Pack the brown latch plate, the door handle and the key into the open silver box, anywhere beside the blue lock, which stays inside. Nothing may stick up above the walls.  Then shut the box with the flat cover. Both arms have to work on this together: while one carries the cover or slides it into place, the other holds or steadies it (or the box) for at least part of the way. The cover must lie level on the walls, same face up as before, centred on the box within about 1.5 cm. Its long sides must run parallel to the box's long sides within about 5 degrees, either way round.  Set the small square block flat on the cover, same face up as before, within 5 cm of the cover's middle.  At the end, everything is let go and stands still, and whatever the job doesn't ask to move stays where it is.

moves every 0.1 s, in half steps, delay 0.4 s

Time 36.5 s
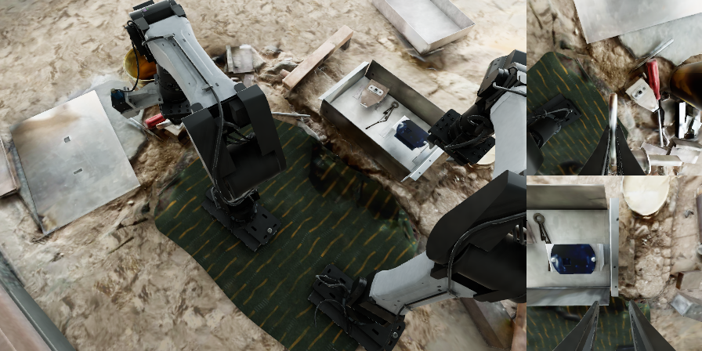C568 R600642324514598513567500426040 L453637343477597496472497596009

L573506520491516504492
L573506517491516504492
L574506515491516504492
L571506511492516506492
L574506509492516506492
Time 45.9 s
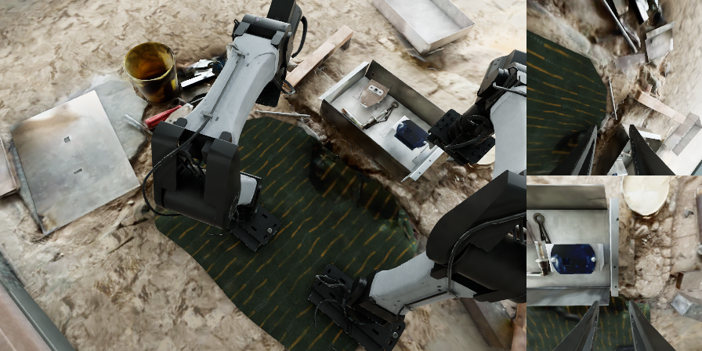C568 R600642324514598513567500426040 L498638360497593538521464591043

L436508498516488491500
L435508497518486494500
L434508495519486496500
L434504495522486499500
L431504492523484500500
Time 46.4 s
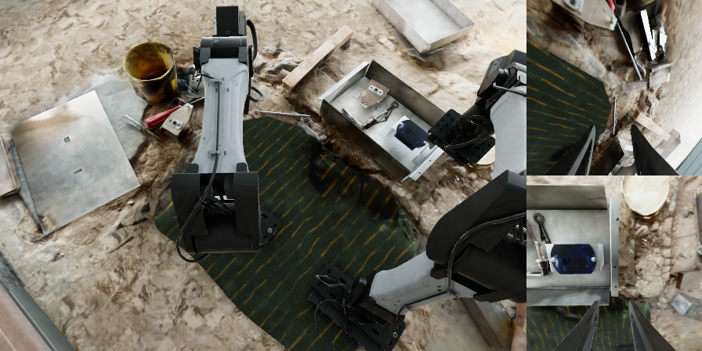C568 R600642324514598513567500426040 L482639356495591541504459591048

L434502492523486500500
L433502491525486503500
L430500490526486505500
L435500494525488506500
L432498493526488508500
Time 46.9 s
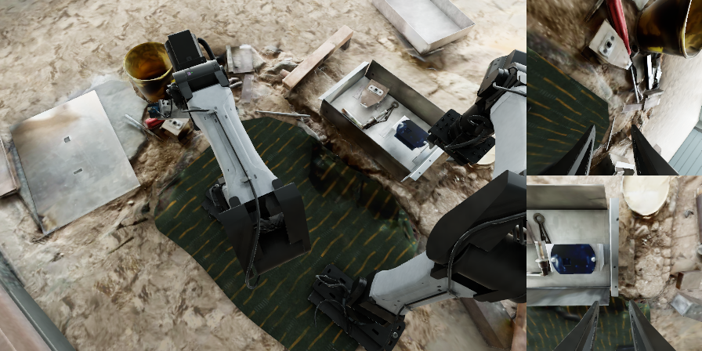C568 R600642324514598513567500426040 L467641349487587547485452586048

L428496491528486511500
L427496490527486512500
L426496485528488514500
L424494485528490517500
L420498480528490517500
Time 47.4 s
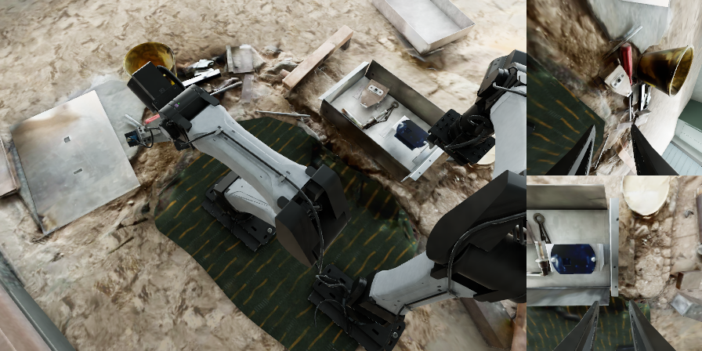C568 R600642324514598513567500426040 L451644340473581551467442575048

L420498478527492519500
L418500474527492522500
L419498473527494525500
L420496470526496528500
L419496466525496529500
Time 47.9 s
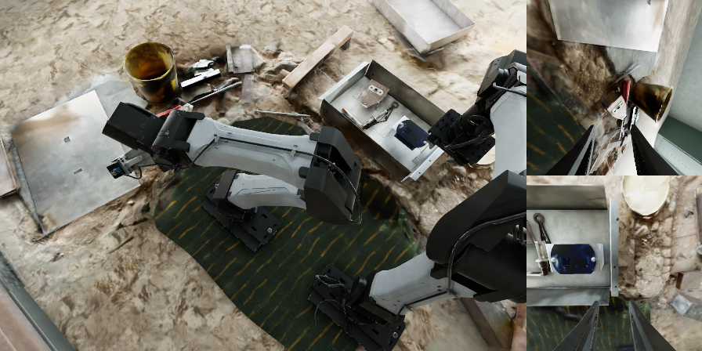C568 R600642324514598513567500426040 L439646331461575553457434562048

L421496462523498533500
L423496458521500534500
L423496455521500537500
L425496454519502538500
L427498453517502540500
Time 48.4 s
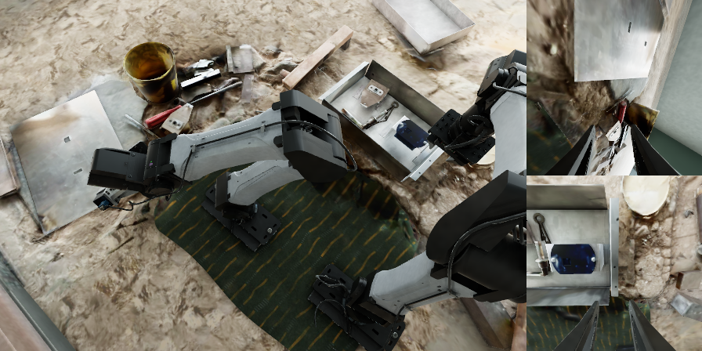C568 R600642324514598513567500426040 L426652319449567554450426545048

L427496450516502541500
L431492452515502539500
L447486467509504536500
L454482472508506534500
L456480475507506532500
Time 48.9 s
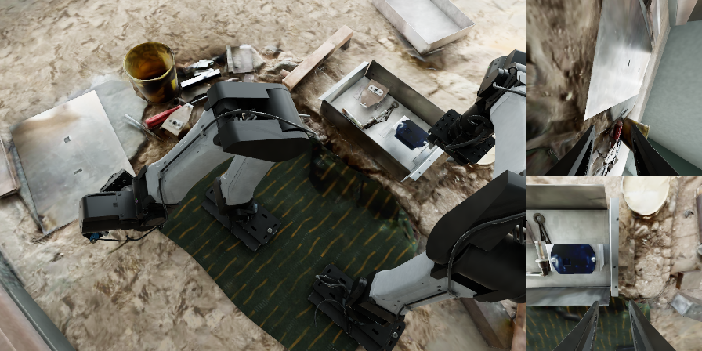C568 R600642324514598513567500426040 L414658307438556555454417531048

L461486475508504527500
L463484478507504525500
L463478481505504526500
L467478483505504524500
L468478484505506524500
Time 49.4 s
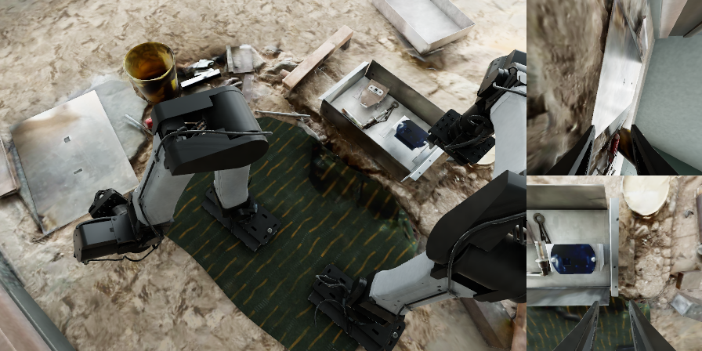C568 R600642324514598513567500426040 L408661300432547556459412525048

L471478485504506522500
L471480485506504521500
L473482488504504519500
L478482491503506518500
L481480494502506516500
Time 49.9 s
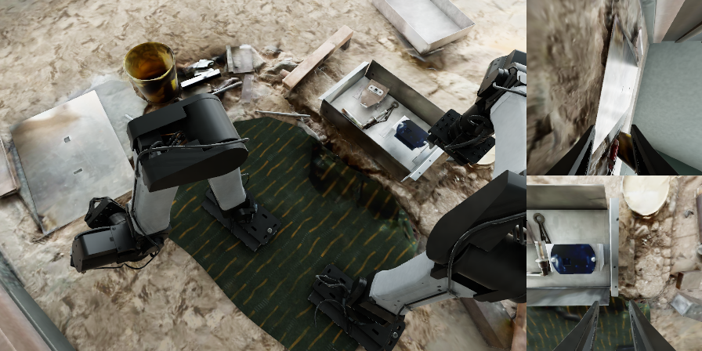C568 R600642324514598513567500426040 L405662296428543555463410522048

L485478496502506516500
L486480498504506515500
L487482500502508513500
L487484500502508513500
L490486500501506512500
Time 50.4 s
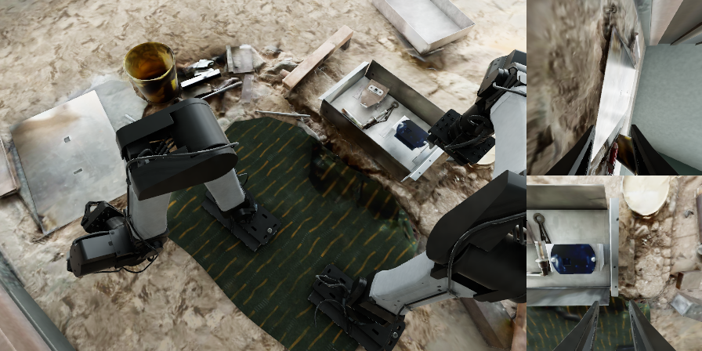C568 R600642324514598513567500426040 L403662295427540555466409521048

L493490500500504510500
L496492501500502507500
hold
hold
L503504500
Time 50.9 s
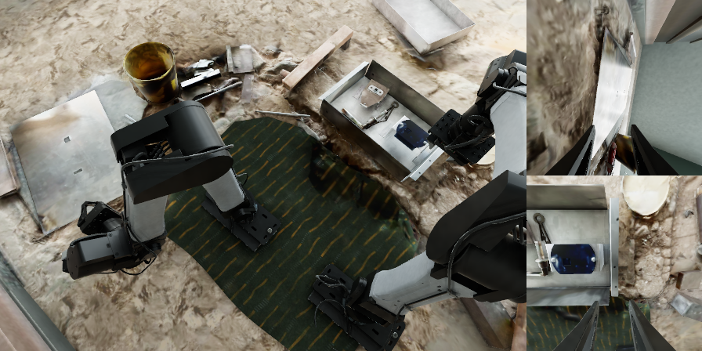C568 R600642324514598513567500426040 L401660294426537557470407521048

L503506500
L503506500
L503506500
L503504500
L503504500
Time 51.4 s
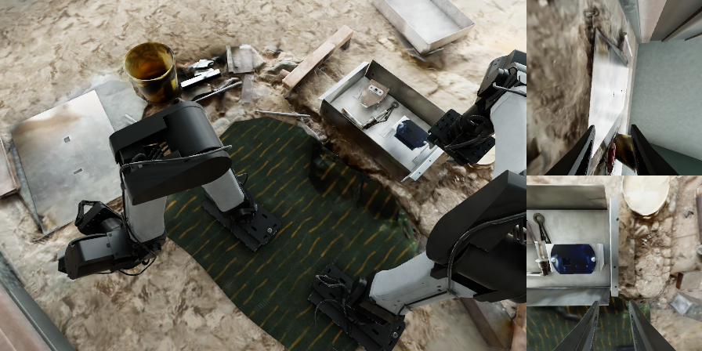C568 R600642324514598513567500426040 L401659294425534557473406521048

L503504500
L504504502
L500522503
L496538505
L490552507
L488550507
L474530509494498505500
L466510515492500509500
L459494519492500509500
L457496520495498506500
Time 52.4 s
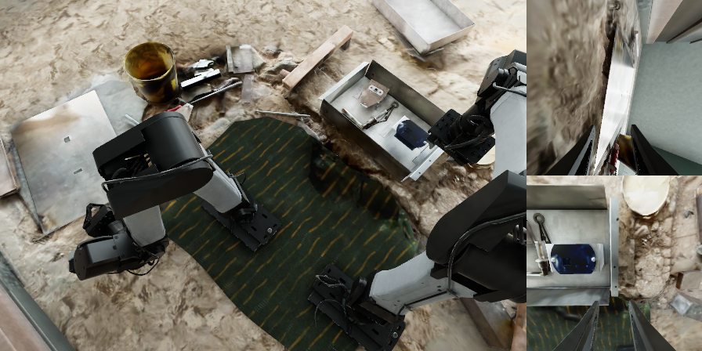C568 R600642324514598513567500426040 L402668295427536558468407517048

L454496519495496504500
L452496519495496504500
L452496519497496502500
L450498517
L464500512
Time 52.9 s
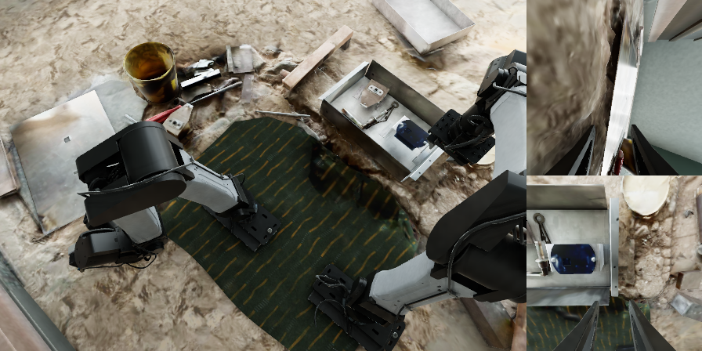C568 R600642324514598513567500426040 L397670300427535558471406519048

L476502505
L487504502
L487504502
L488490504499498506500
L491476504500498513500
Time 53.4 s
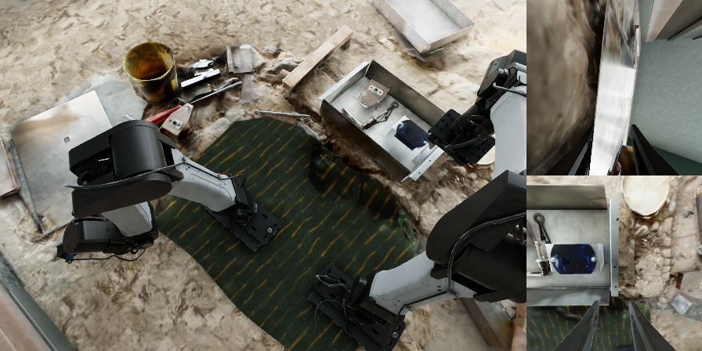C568 R600642324514598513567500426040 L391669303426534558472406519048

L494462505503500520500
L495448506502502526500
L496438508505504529500
L494426509505504534500
L491414512505506534479
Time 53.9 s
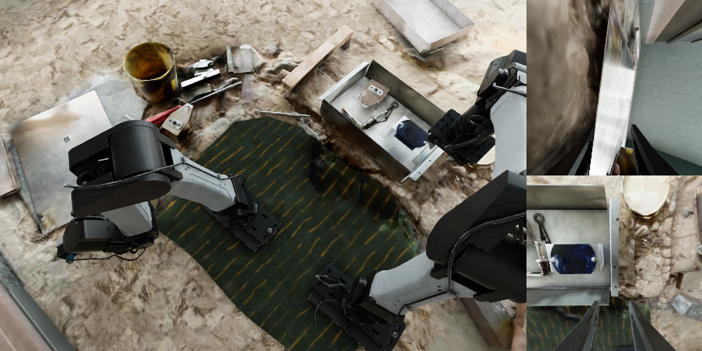C568 R600642324514598513567500426040 L390668303424533557473405518048

L490406513506506531478
L489400516506508528469
L490394517505508526480
L492408519502508526491
L495432516500508520500
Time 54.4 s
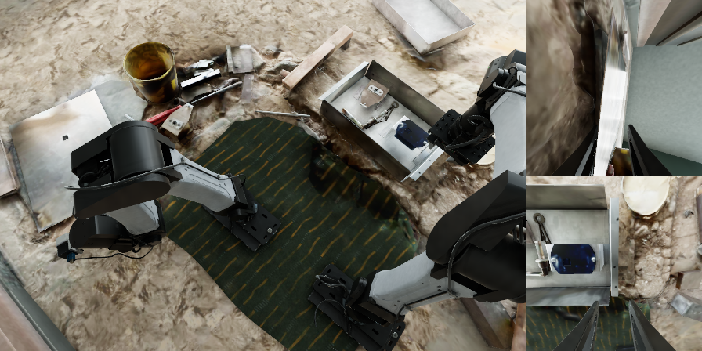C568 R600642324514598513567500426040 L390664303421525556478403513028

L497452512499508518500
L497456512498508517500
L497456512498508517500
L497456512496508518500
L497458510496506518500
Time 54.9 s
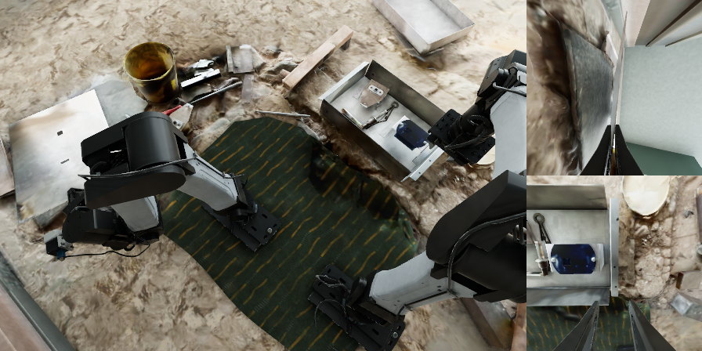C568 R600642324514598513567500426040 L389656303420519557483402510007

L496464508496504515500
L497476502497504510500
L498488501
L497494500
L496498498
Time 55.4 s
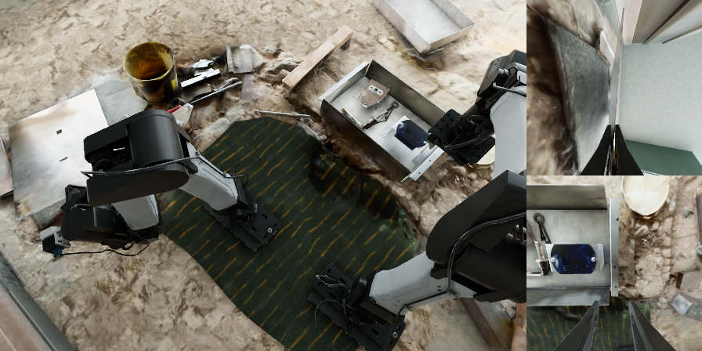C568 R600642324514598513567500426040 L389652305420516558488401510007

L495498496
L496498495
L498500497
L499502496
L499504496
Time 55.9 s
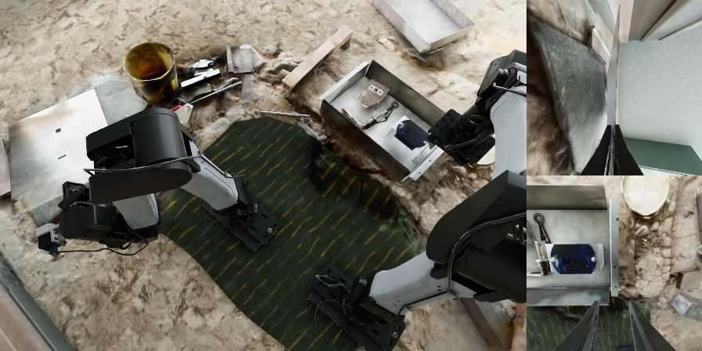C568 R600642324514598513567500426040 L389650305421514560490401511007

L499504496
L499502496
L499502496
L499504498
L499504498500498500495
L499502498500498500495
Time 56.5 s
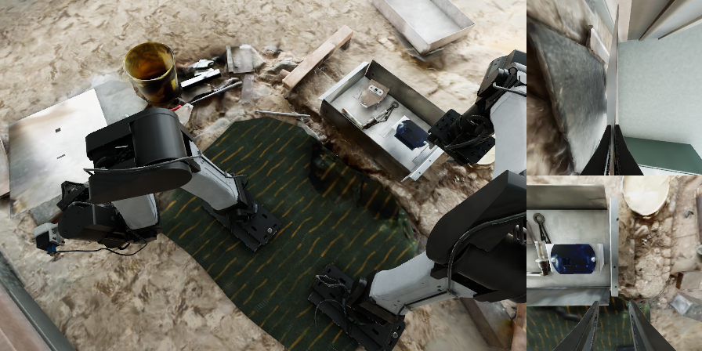C568 R600642324514598513567500426040 L389650306421514560491401511007

hold
hold
L501494502
L501494502
L501494502501488504509
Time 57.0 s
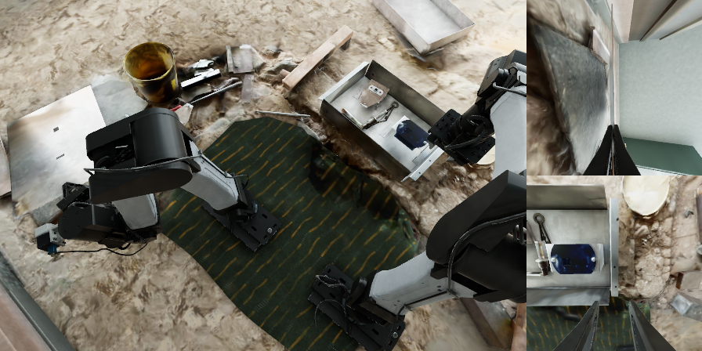C568 R600642324514598513567500426040 L389651305421516559490401512004

L501494502499476506500
L501494502498466507500
L498492494498458507500
L495490484498452507500
L491486474499446508500
L489484466497440510500
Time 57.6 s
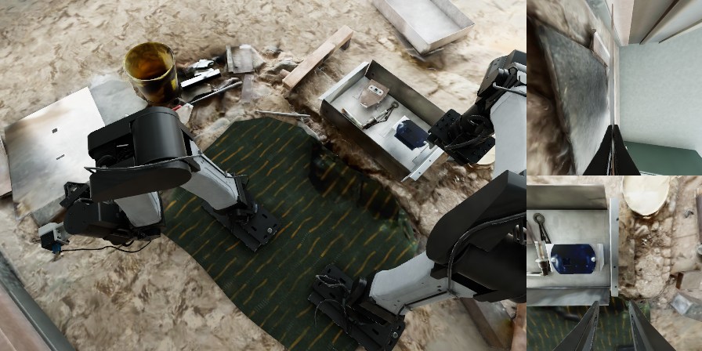C568 R600642324514598513567500426040 L390651306418515556490401512004

L488482461496438511500
L491480459496438511500
L493480458497438512500
L493480458498450511500
L496482458497462510500
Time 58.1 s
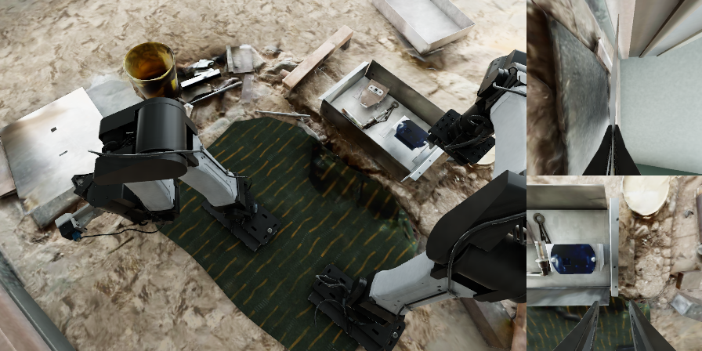C568 R600642324514598513567500426040 L391653310409515539489401513004

L495484461490472503500
L498484464479478496500
L499486468481482494500
L498494471485484496500
L496508475489486496500
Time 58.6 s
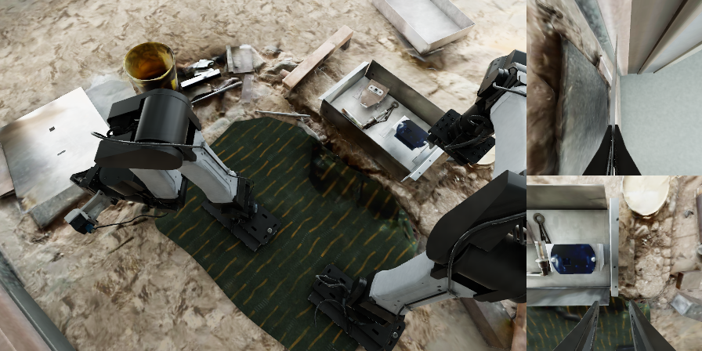C568 R600642324514598513567500426040 L390652310403514519489402513004

L496510478492486496500
L496510481492488496500
L496510481492488496500
L495508484495490496500
L497506490495494496500
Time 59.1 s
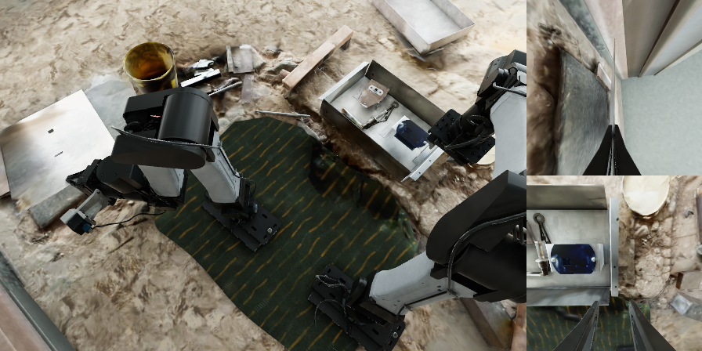C568 R600642324514598513567500426040 L391649308402514515488402518004

L498504494
L502504499
hold
L501500504
L501498504
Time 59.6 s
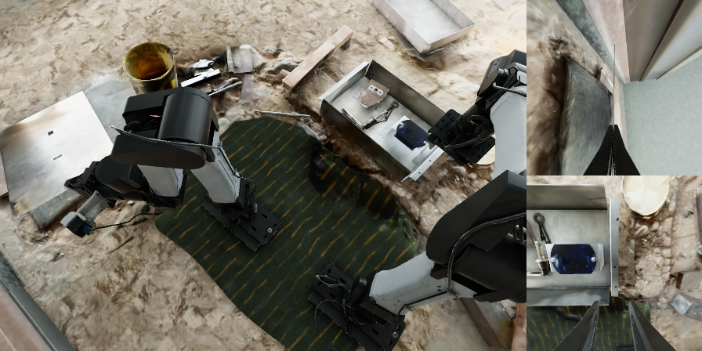C568 R600642324514598513567500426040 L390650305402516509486403520003

L501498504
L501498504
L501498504
L501498504
L501498504
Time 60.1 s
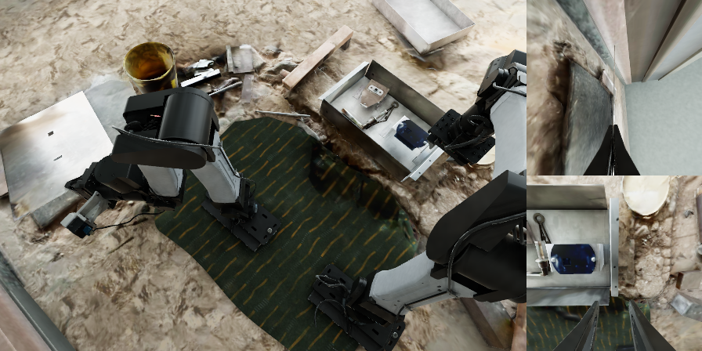C568 R600642324514598513567500426040 L390650305402517509485403521003

hold
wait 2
R501530502 L501502502500500500490
R502560503
R502582503
R504576509 L502472499509498506500
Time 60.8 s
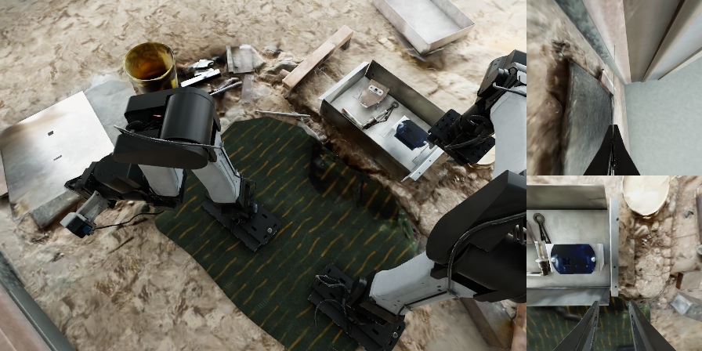C568 R600642324514598513567500426040 L390650305402517509485403521003

R508566517 L502442499517498510500
R509562518 L500414500524498515499
R508558514 L498392507531500521499
R506556511 L493374518538504527499
R506550511 L487360522540506533499
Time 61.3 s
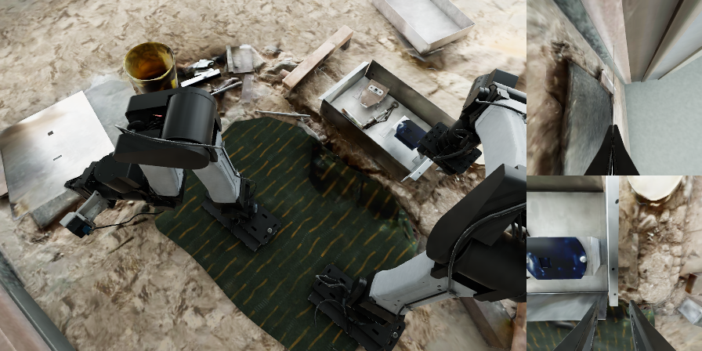C568 R599654323514598511567499426040 L390649305402518509485404521003

R504536509 L486370551536516531499
R505524506 L488386580530528530499
R504516505 L492406596527536525499
R501514502 L497418602523540520499
R500514500 L497418602520540520499
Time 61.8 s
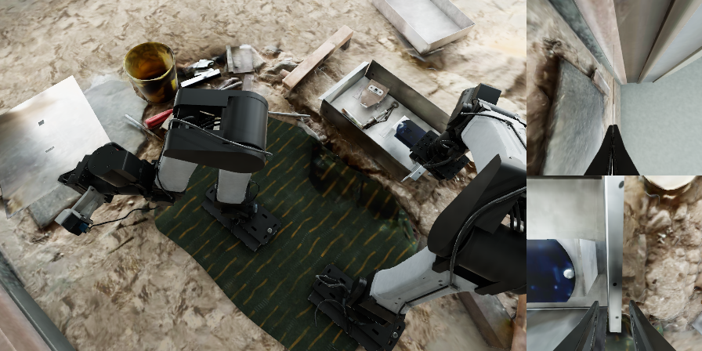C568 R600662324514598512567499426040 L392639306402516510485402512003

R499516498 L496412598521538522499
R499514498 L498408600521538524499
R499510498 L499410601522538523499
L499416598523538520499
R500500500500500500460 L506422598522540519499
